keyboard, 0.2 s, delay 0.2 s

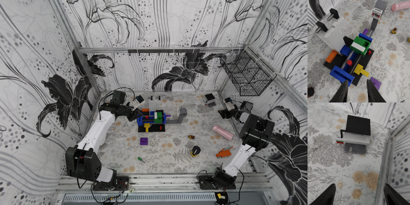R 546 821 612, -17 61 77, 92 -18 34, 79. L -91 658 466, 61 70 36, 51 0 -86, 29. Camera 895, 0 77 64, 100 1 0

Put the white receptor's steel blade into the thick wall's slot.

R> a3 f7 w11 k1 j1
